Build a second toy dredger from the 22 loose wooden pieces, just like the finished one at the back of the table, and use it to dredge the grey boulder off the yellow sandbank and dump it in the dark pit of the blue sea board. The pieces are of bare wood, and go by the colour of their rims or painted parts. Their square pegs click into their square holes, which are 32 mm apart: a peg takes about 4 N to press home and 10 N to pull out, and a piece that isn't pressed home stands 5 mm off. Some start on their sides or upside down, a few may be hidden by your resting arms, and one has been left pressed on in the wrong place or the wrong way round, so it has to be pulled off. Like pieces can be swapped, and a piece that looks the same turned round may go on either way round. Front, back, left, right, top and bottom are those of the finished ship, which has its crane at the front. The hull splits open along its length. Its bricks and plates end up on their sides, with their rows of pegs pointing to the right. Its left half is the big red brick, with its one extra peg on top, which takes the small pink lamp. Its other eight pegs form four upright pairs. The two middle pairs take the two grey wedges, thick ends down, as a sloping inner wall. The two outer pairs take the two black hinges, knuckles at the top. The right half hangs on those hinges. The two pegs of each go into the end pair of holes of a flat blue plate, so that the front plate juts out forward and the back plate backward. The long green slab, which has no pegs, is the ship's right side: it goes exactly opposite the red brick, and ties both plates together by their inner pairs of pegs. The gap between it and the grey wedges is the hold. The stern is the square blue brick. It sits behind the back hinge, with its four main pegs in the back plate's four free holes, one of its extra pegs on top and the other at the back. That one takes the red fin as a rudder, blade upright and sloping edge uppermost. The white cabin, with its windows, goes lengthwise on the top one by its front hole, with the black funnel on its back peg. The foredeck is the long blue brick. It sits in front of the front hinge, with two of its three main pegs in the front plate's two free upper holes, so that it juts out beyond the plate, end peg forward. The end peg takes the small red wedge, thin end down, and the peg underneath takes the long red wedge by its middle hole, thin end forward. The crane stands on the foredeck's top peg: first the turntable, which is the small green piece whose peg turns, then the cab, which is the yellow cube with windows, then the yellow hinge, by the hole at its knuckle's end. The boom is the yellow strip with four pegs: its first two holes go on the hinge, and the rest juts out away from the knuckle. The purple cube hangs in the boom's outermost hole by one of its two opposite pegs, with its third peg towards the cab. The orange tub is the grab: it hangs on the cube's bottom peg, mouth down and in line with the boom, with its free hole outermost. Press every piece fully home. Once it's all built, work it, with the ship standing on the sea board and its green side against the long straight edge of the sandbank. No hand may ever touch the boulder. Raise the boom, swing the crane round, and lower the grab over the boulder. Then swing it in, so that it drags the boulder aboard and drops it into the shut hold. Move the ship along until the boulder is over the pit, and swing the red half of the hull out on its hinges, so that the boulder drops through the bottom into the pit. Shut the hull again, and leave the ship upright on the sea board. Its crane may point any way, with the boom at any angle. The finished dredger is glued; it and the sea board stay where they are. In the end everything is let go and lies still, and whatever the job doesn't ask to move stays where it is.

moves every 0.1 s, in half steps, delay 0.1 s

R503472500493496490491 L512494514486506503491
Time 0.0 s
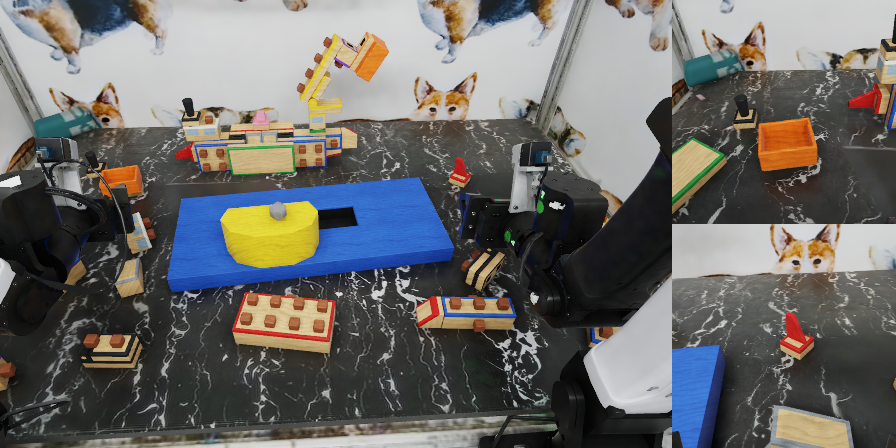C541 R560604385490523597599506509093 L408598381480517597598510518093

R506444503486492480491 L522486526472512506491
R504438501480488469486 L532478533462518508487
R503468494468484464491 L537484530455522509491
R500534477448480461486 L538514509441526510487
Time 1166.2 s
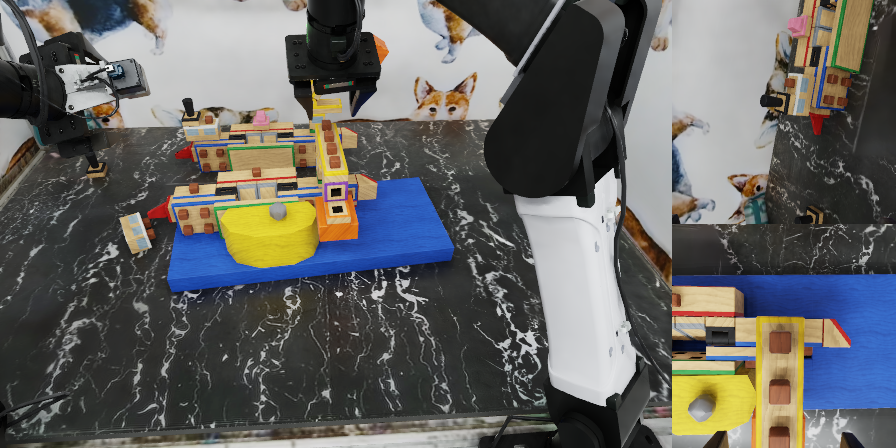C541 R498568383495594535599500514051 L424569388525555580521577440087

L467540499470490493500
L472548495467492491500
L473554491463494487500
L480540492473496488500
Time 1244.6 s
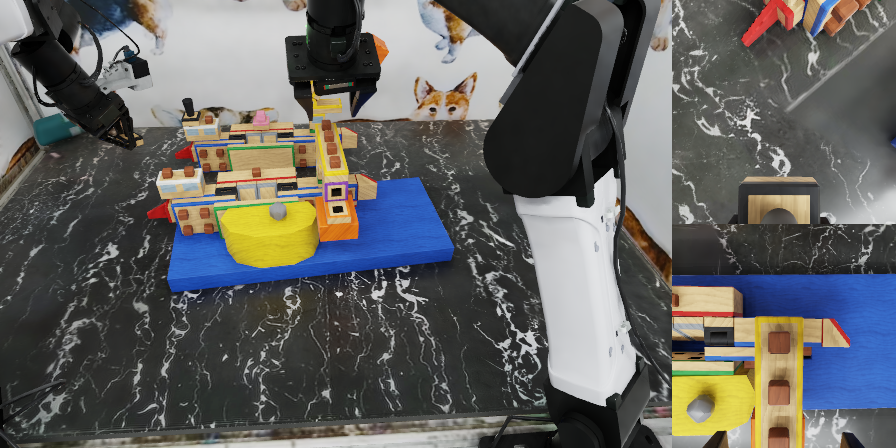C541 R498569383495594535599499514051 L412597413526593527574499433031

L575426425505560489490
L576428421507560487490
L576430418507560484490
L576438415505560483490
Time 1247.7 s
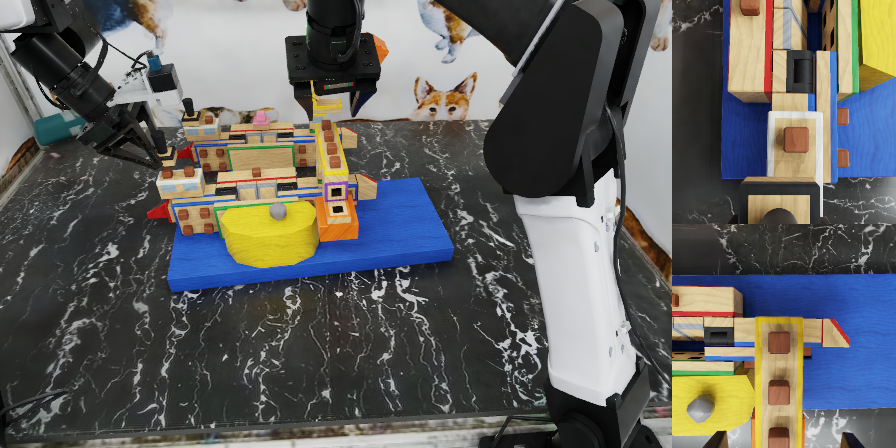C541 R498569383495594535599499514051 L436589387553585505512498401031

L505488489
L505488489
L505488489
L505488489
L505488489
L505488489
L504490490
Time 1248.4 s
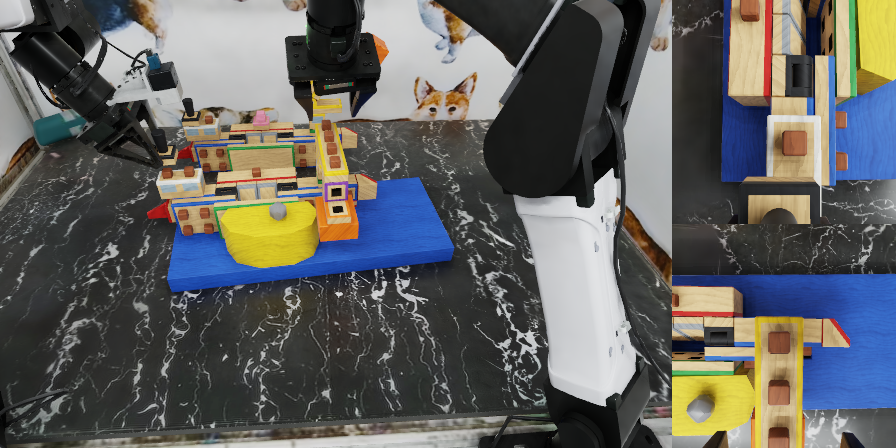C541 R498569383495594535599499514051 L436587387554584506512499401031

L503496491
L501502493
L500504494
L501504496
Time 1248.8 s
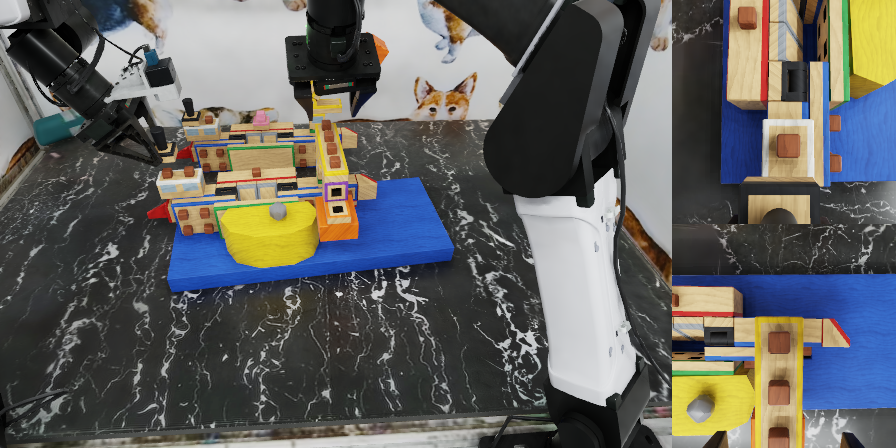C541 R498569383495594535599499514051 L437587386554584506512499401031

L500502497
hold
L499506496500500503490
L494508494503500503490
L496514496
L496516504506500503490
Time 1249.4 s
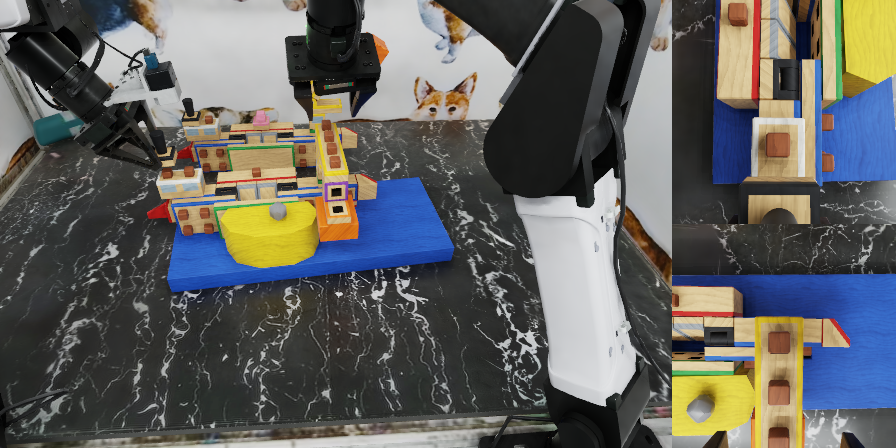C541 R498569383495594535599499514051 L437588384554584505512498401031

L496516510506500503490
L495512511
L496506510
L496504510
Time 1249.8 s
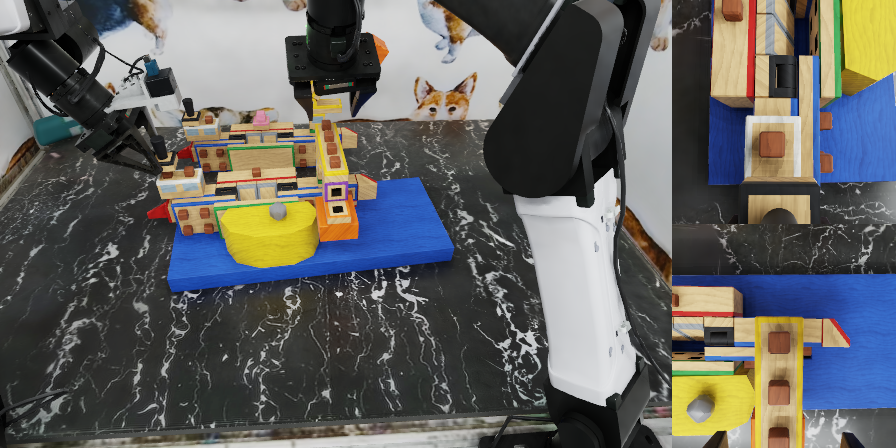C541 R498569383495594535599499514051 L437589384554584505512499401031

L496504507
L496504507
L496504507
L496504507
L496504507
L496504507
L496504507
L496504504
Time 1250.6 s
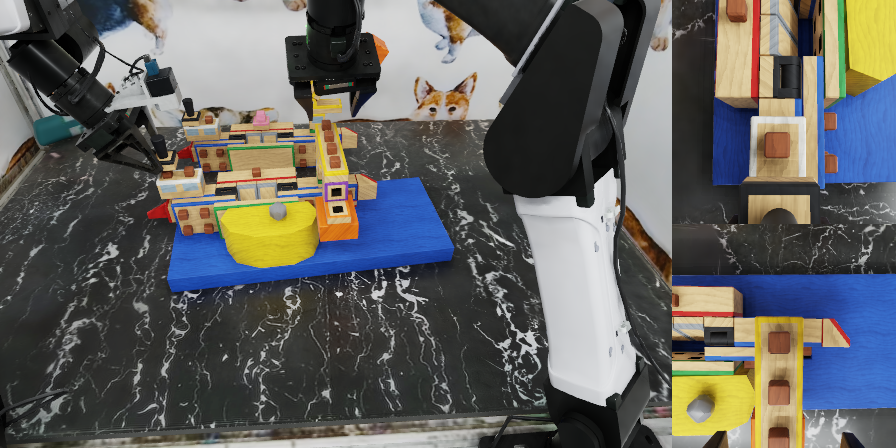C541 R498569383495594535599499514051 L437589385554584506512500401031

L497504503
L496504501
L496504501
L496504501
L496504501
L496504501
L496504501
L496504501
L497504500
L497504500
L497504500
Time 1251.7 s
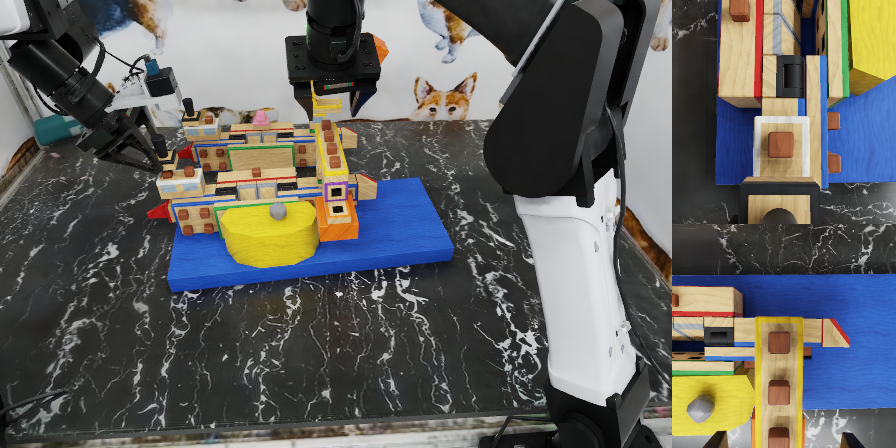C541 R498569383495594535599499514051 L436589385554584507512501401031

L497504500
L497504500
hold
L499504499
L499504499
L499504499
hold
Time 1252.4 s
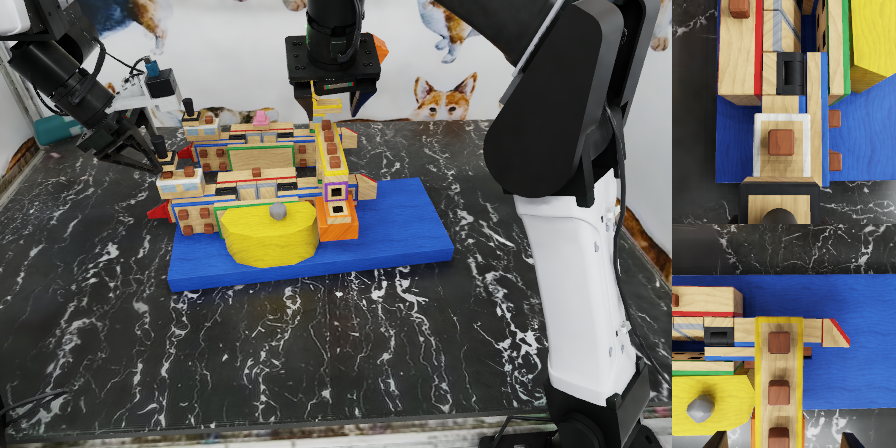C541 R498569383495594535599499514051 L436590385553584506511500401031

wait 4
L500504500
L500506500
L500508500
L500506500
hold
hold
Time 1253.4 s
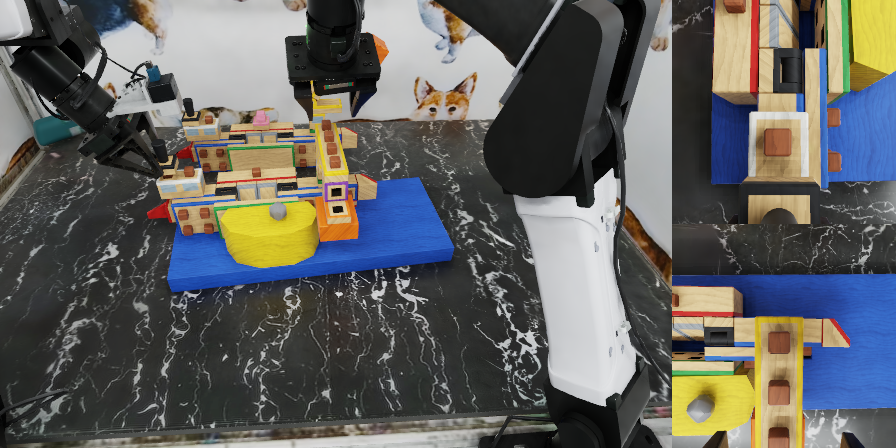C541 R498569383495594535599499514051 L436591385553584506511500401031

L499500501
L500504500
L500506500
L500508500
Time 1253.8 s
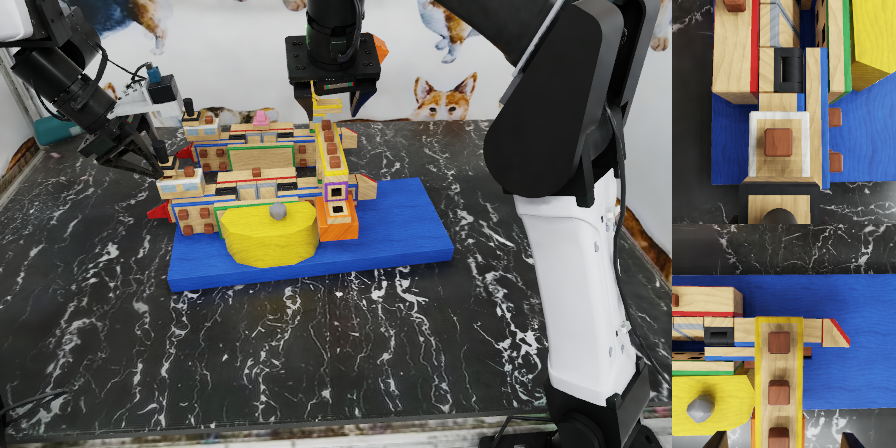C541 R498569383495594535599499514051 L436592385553584507511501401031

L500508500
L500508500
L500508500
L500508500
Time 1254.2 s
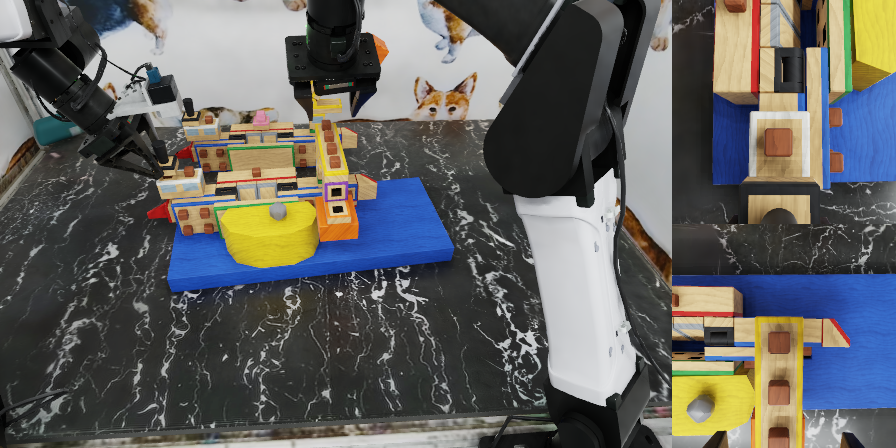C541 R498569383495594535599499514051 L436592385553584507511501401031

L500508500
L500506500
L500506500
L500506500
L500506500
L500508500
L500506500
L500506500
L496522496493500504490
L490534493489500506490
L487544490486500509490
L486552489483498512490
L486548486483498512490
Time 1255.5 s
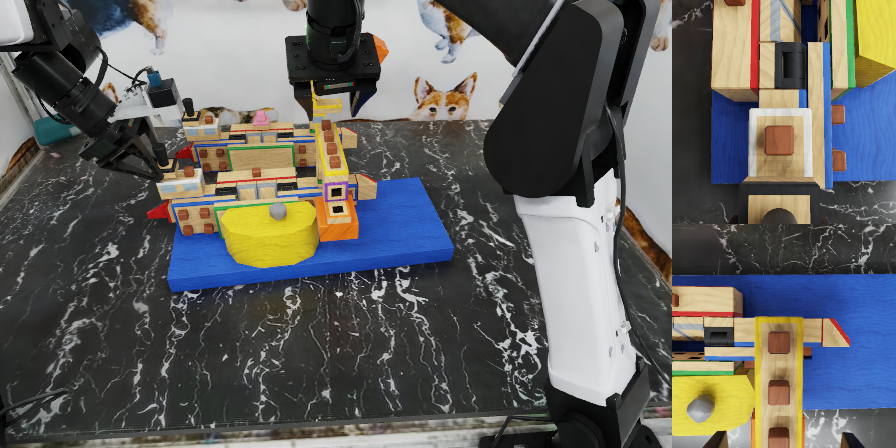C541 R498569383495594535599499514051 L436594385553585506511500401031

L483544483482498513490
L481544482482498513490
L480550481480498514490
L477554478479498516490
L476558476478498517490
L476558476478498517490
L476558476478498517490
L476558476478498517490
L476558476478498517490
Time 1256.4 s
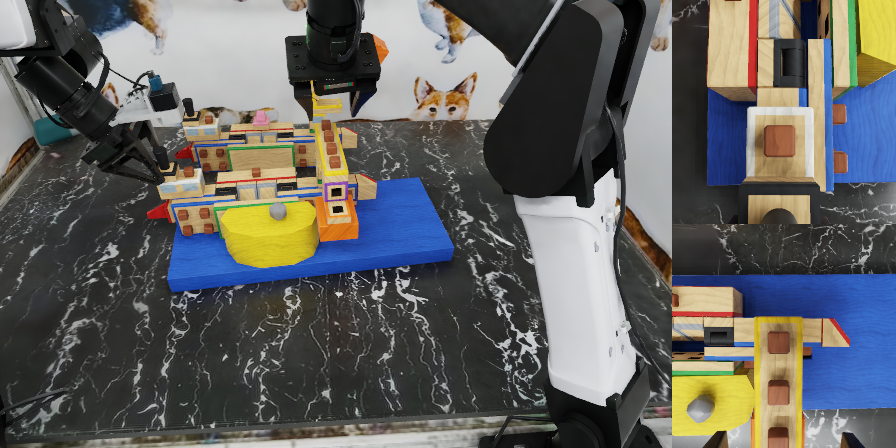C541 R498569383495594535599499514051 L436594385553585506512500401031

L476558476478500517490
L476558476476498519490
L476558476478500517490
L476558476478500517490
L476558476476498519490
L476558476476500519490
L480548481480500514490
L481536485485498513490
L488526489489500509490
L493516493492500506490
L496506496496500504490
L500498500499500501490
L497498500499500501521
L497498500499500501521
L497498500499500501519
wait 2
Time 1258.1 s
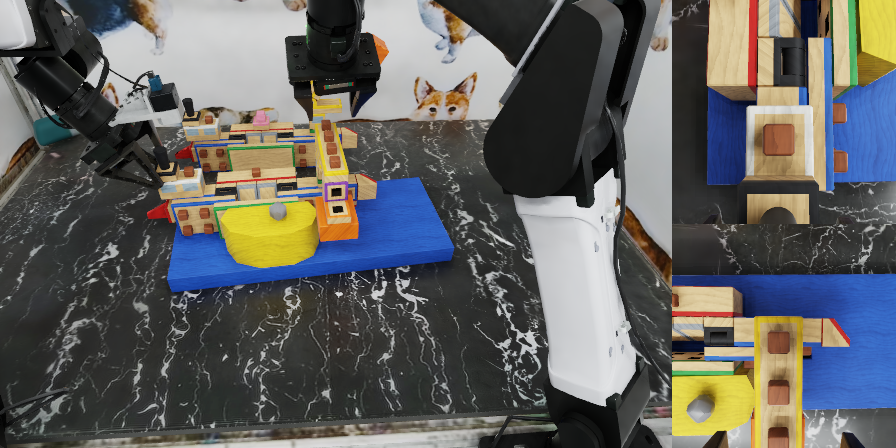C541 R498569383495594535599499514051 L436594385553585506511500401050

hold
hold
hold
hold
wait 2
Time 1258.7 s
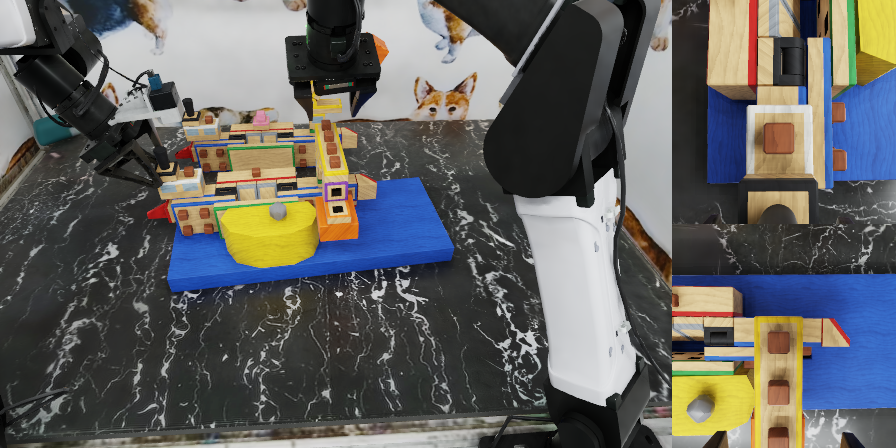C541 R498569383495594535599499514051 L436594385553585506511499401050

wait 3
R519494524506510503500
R536490549511518505500
R551484568516524510500
R543484559514520508500
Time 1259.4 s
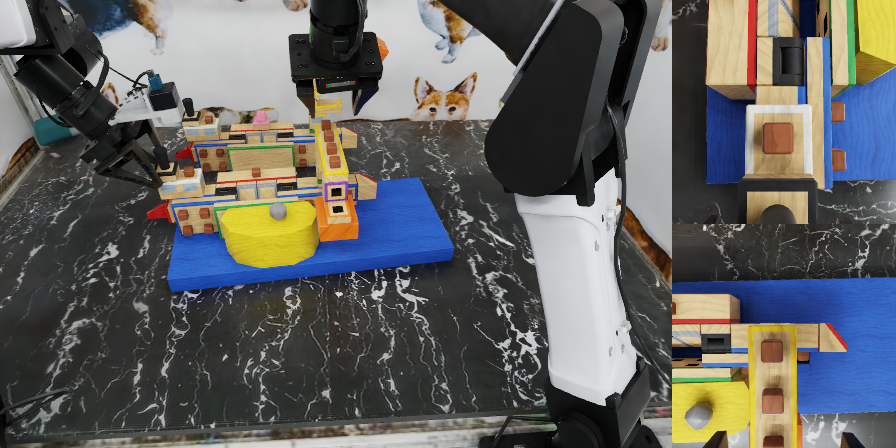C541 R502569389496593537600501508051 L436594385553585505511499401050

R546480556517522508500 L492488500
R548478557520522508500 L483474497
R558476564523526508500 L479464496
R549474553520522508500 L479472493
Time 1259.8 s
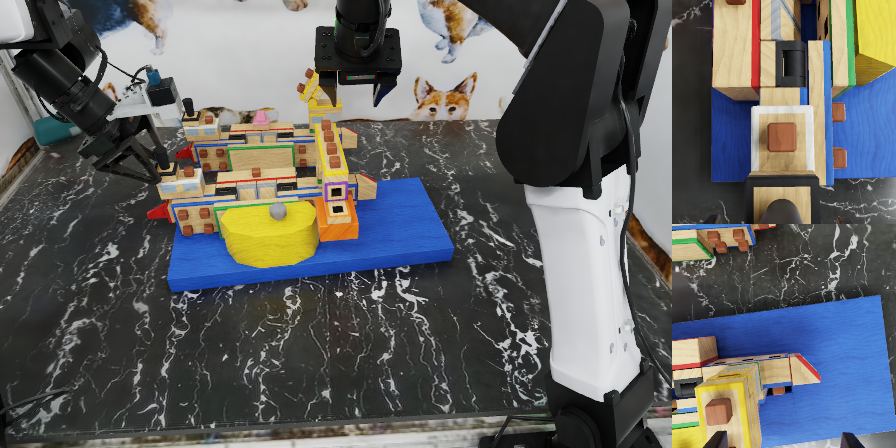C541 R509569397498591542600503497051 L434590386552585507511501401051

R555474553520524505500 L477476489
R558476553520524505500 L477476486
R568480560520528505500 L473468488
R556480546517522505500 L479474490
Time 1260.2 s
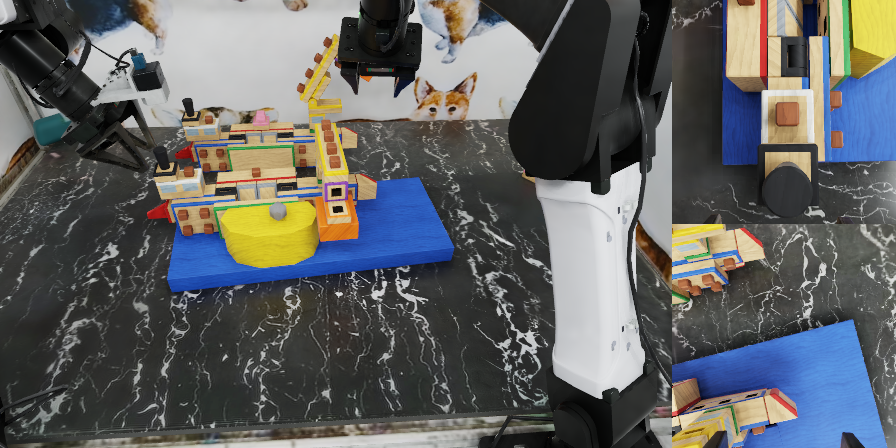C541 R518569405502588547599505486051 L431585386552585507511502401051

R562482546517522503506 L488488489
R563486544517524503506 L496500487
R574488550517526503500 L498504490
R559484540517522503500 L498504493
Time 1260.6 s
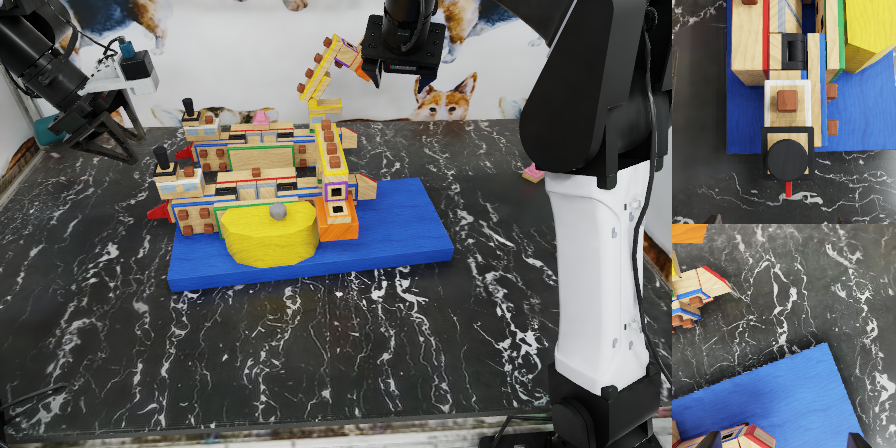C541 R526571410506587549597506477057 L430584385552585506511501401051

R564486540516522501500 L497502494
R567492537516524501500 L497502497
R577496541514526500500 L499502496
R564494531513522501500 L497502497
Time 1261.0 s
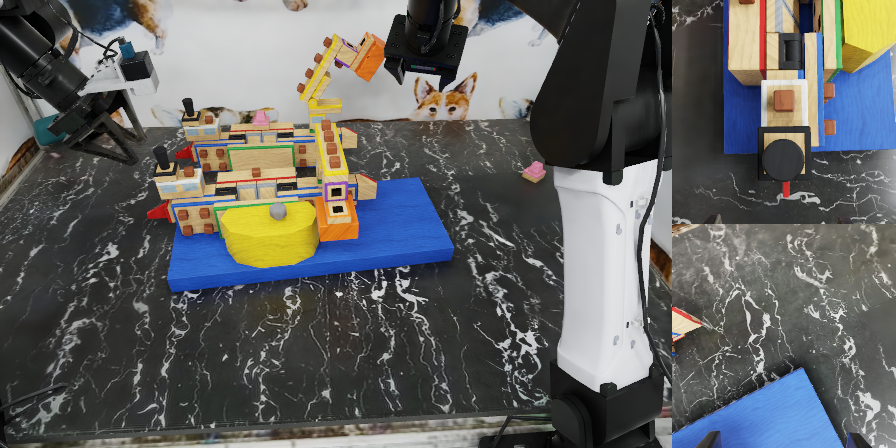C541 R537573416512585550594507465057 L430584385552585506511500401051

R567496531513522498500 L497502497
R568508530510522498500 L497502497
R580514533510526498500 L497502497
R566506527510522498500 L497502497
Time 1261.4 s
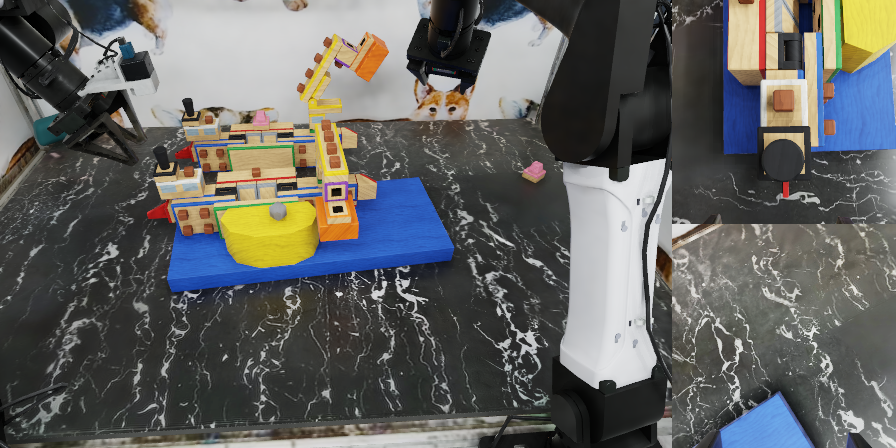C541 R548575420518584550589507456057 L430584385552585506511500401051

R567512526508522497500 L497502497
R567522523507522496500 L497502497
R578534525504524496500 L497502497
R564526520504520496500
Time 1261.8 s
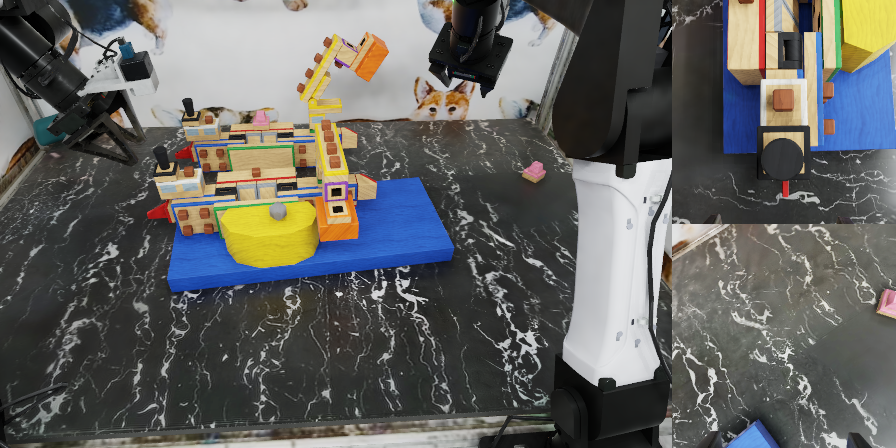C541 R557578422524584549585507447057 L430584385552585506511500401051

R568530521503522494500
R567544520500522494500
R577560518497524494500
R564552514497520494500
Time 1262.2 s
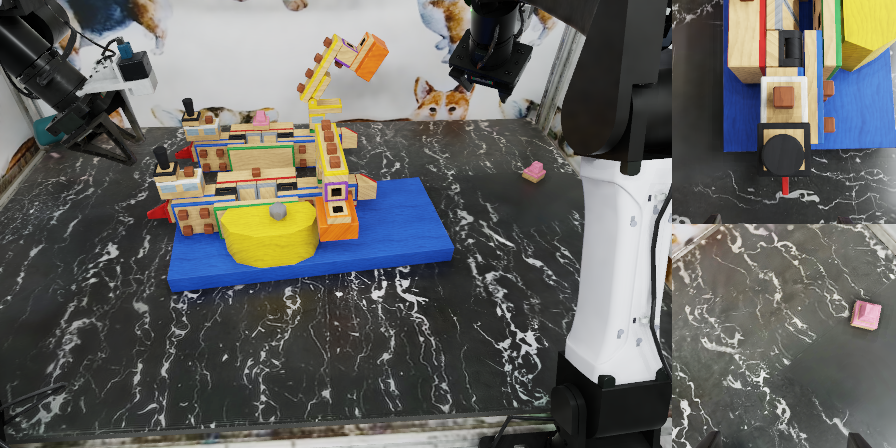C541 R567583424529584546579505439057 L429584385552585506511500401051

R565554510497518494500
R562554510499518496500
R571564510499520496500
R560552510499518496500
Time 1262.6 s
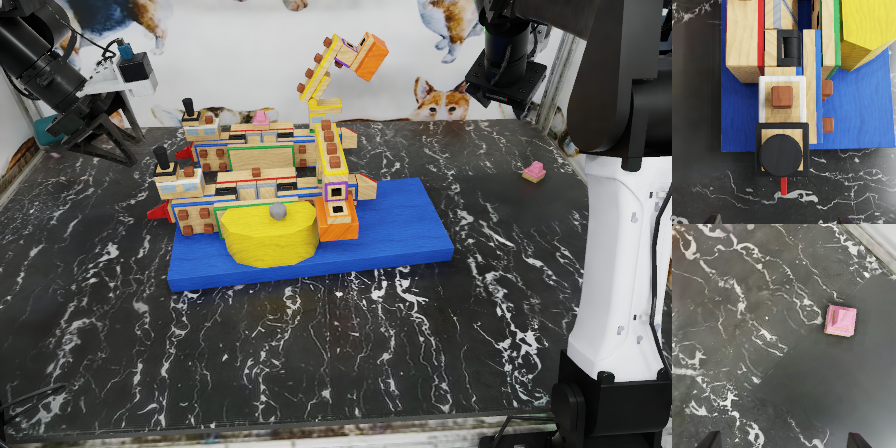C541 R576590424534584542574503433057 L429584384553585505511499401051

R558558509497516494500
R554564508497516494500
R557572505497516494500
R552564503497514494500
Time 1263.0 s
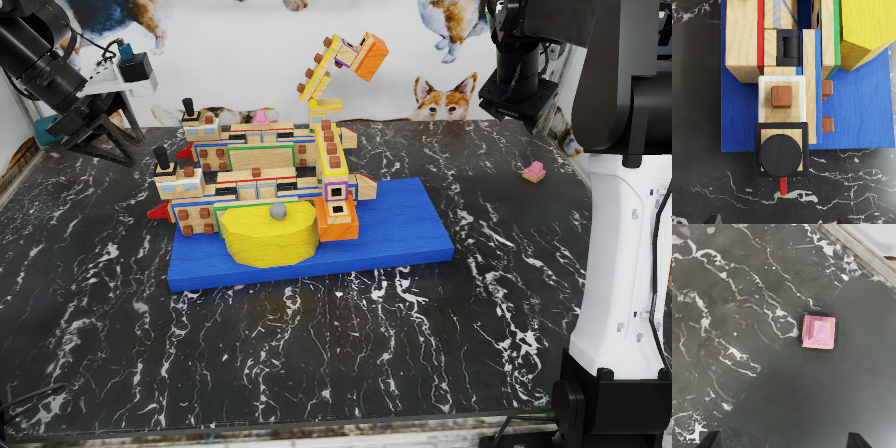C541 R582597424537585538571501429057 L429584384553585505511499401051

R545558505499512496500
R534548508501508496500
R530546507501508496500
R528548505500506497500
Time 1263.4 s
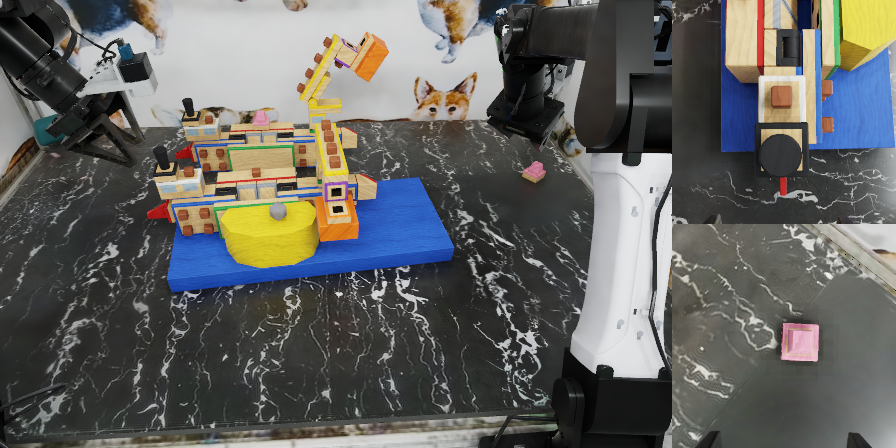C541 R587605424538585536568500427057 L429584384553585505511499401051

R527544504499506496500
R524538504499506496500
R521534504499506496500
R521534501499504496500
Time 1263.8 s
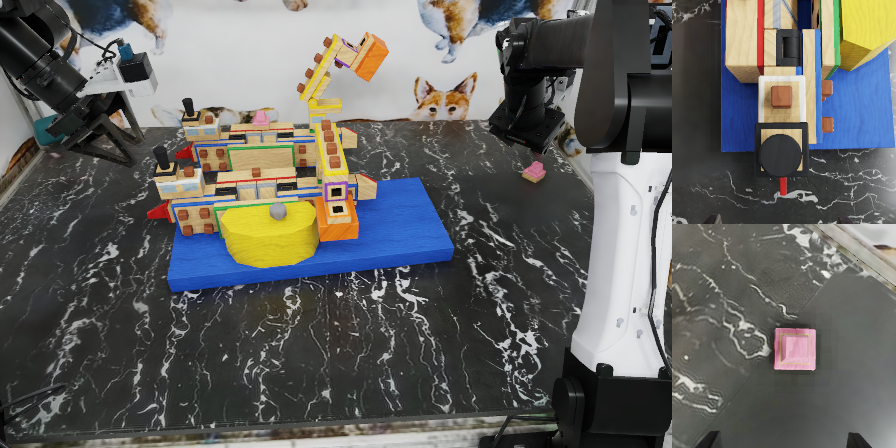C541 R588608424539585535567500426057 L429584384553585505511499401051

R521534498499504496500
R523536497499506496500
R520528500499504496500
R518522501
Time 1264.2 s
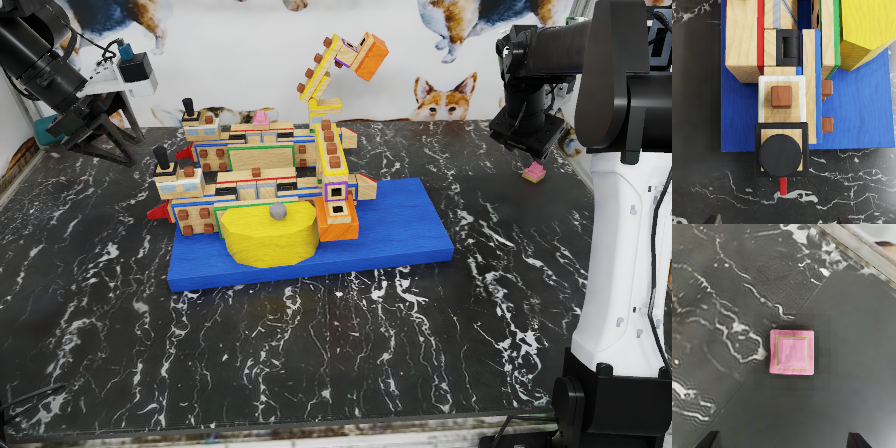C541 R589611424539585535567500425057 L429584384553585505511499401051

R516520501
R516520498
R514520497
R514520497497504497500
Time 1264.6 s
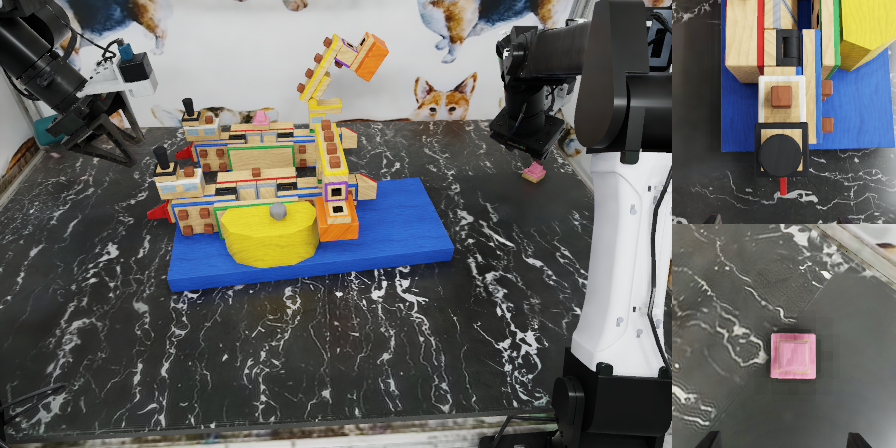C541 R589611425539585536566501425057 L429584384553585505511499401051

R514520497497504497500
R514520497497504497500
R514520497496504496500
R514520497496504496500
R514518497496504496500
R514516497
R514514497
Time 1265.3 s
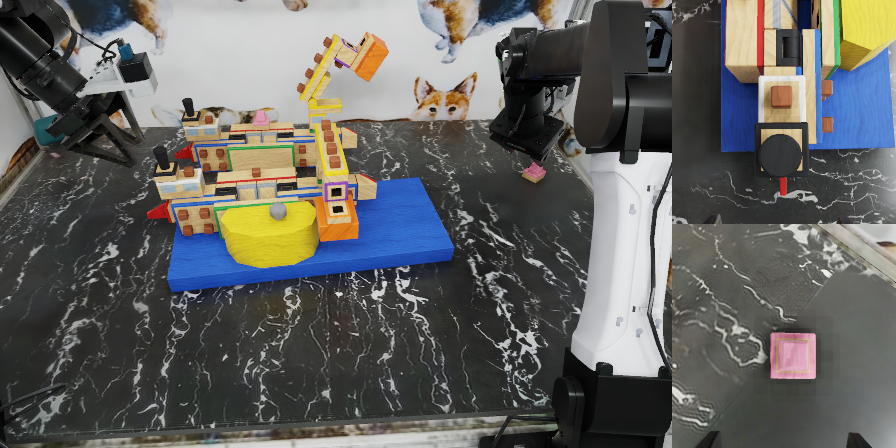C541 R589611424539585535566500425057 L429584384553585505511499401051

R514514497
R514514497
R513512498
R510508498
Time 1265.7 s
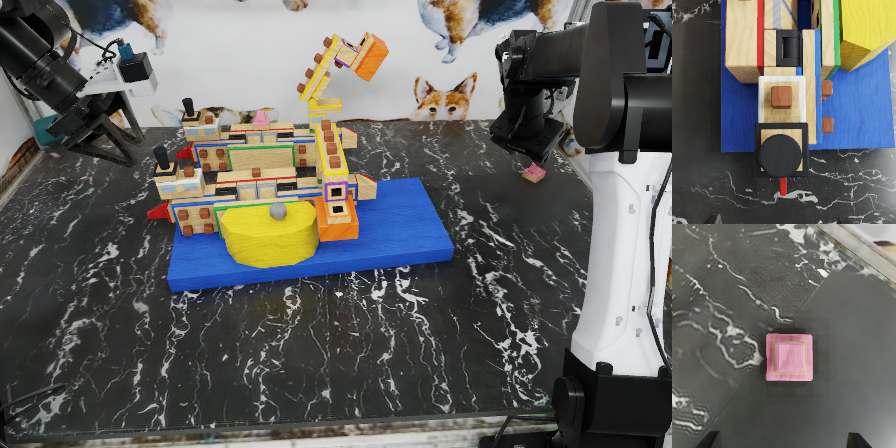C541 R591613424541585534566498425057 L429584384553585505511499401051

R506502500
hold
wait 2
R513516512
R523532519503502500500
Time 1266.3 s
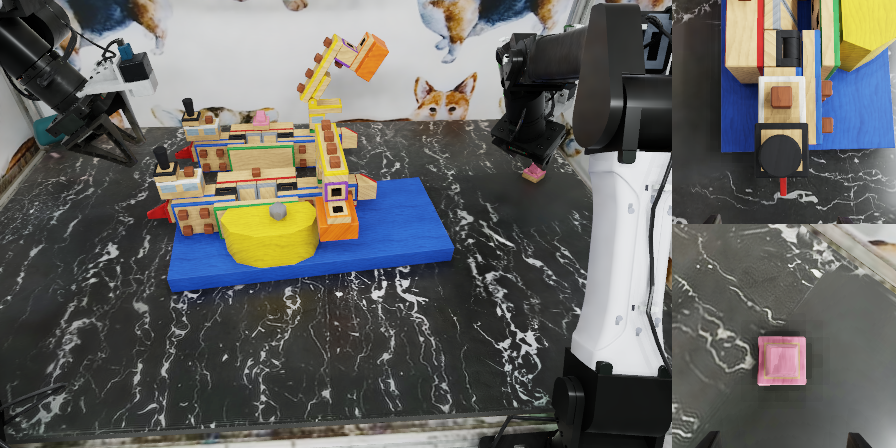C541 R592614424541585533565498424057 L430584384553585505511499401051

R529540525501504501500
R522530524
R515516525
R508504527508498500500
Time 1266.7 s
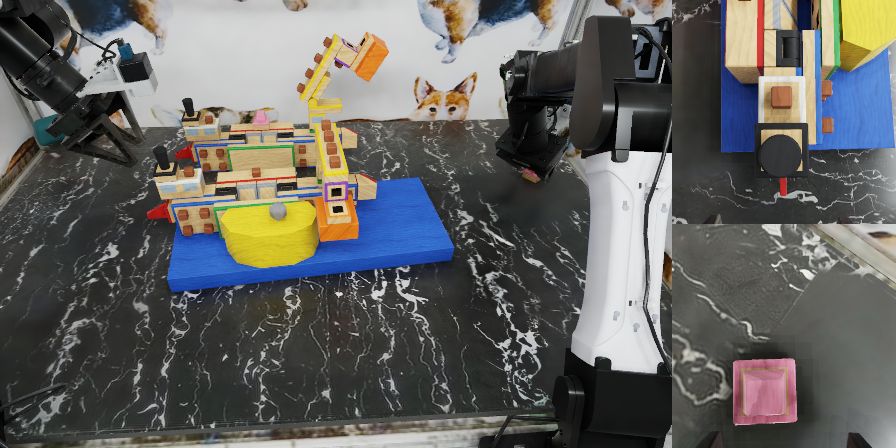C541 R596622425542586530562496422057 L430584384553585505511499401051

R506502528508496500500
R506506525506496500500
R505508521
R505506521
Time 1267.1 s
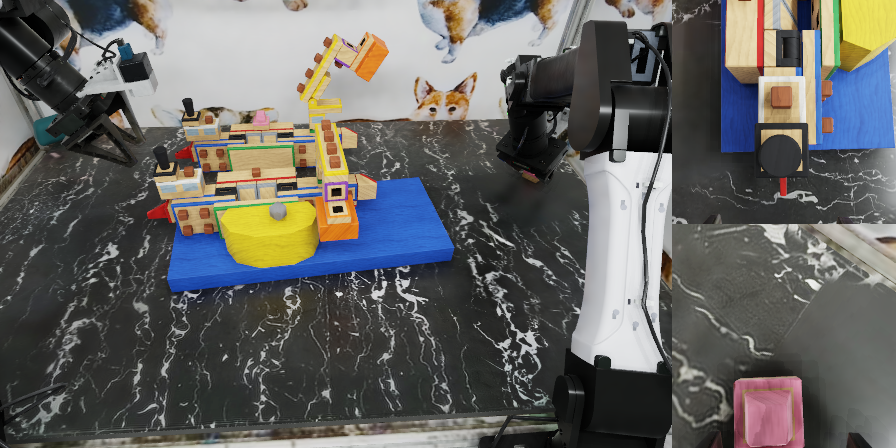C541 R597624427542585531562497422057 L430584384553585505511499401051

R505504521
R503500520
R502498518
R500498514
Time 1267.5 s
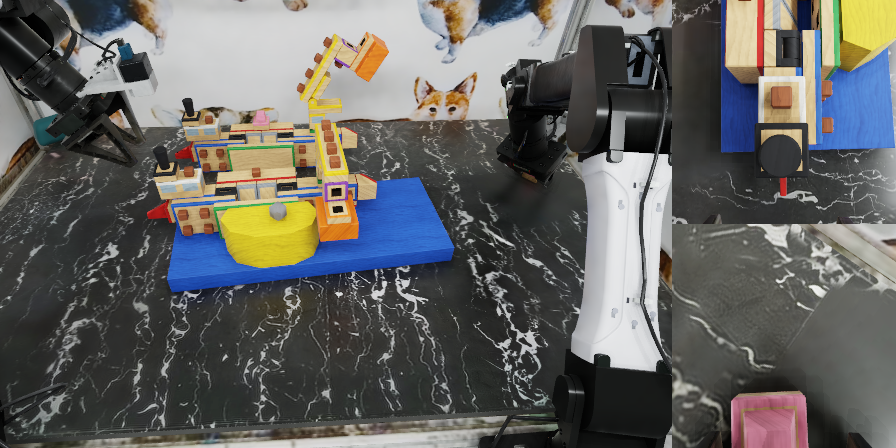C541 R598625428543585531562497422057 L430584384553585505511499401051

R499498516
R499498513
R497498511
R497498511
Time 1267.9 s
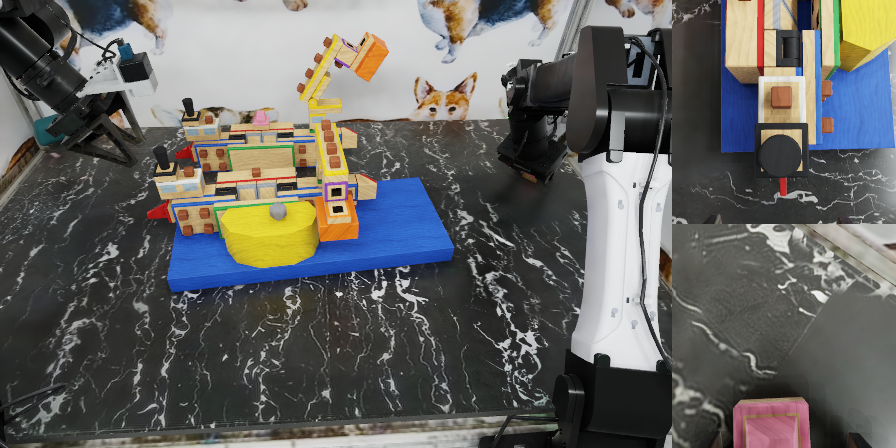C541 R599625428543585532562498422057 L430584384553585505511499401051

R496498510
R496498510
R496498510
R496498510
R496498510
R496498510
R496498507
R496498504
R496498504
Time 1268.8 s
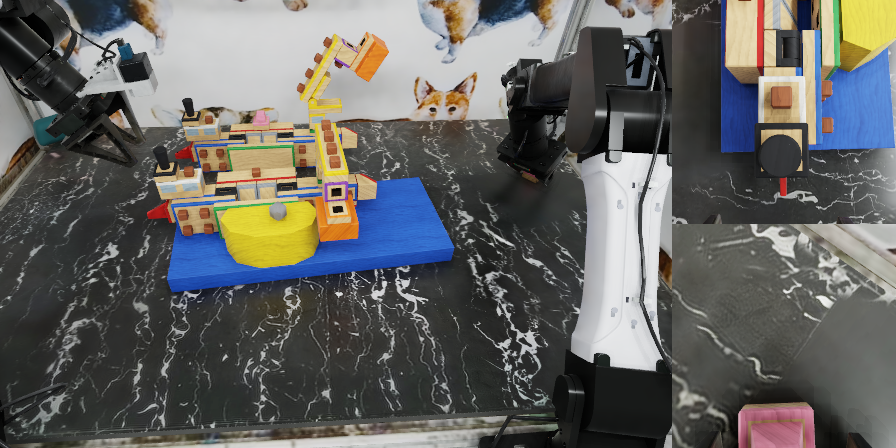C541 R599625429543584532563497423057 L430584384553585505511499401051

R496498504
R496498504
R496498504
R496498504
R497500503
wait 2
